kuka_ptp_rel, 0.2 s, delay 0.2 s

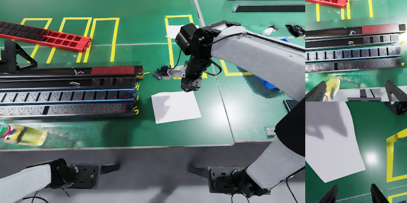R joints 28 114 95 -67 4 -53, 353 -134 105, 8 -2 -100, 98 -16 8, 53. L joints 13 76 97 -84 5 12, 269 355 319, 47 1 -88, -1 -100 -2, 95. Camera 59 1 563, 42 2 -91, 3 -100 -1

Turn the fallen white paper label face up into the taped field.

R: PTP_REL {A1 0.74, A2 2.24, A3 1.66, A4 -0.13, A5 -0.07, A6 -1.97}
R: GRIP(51.6)
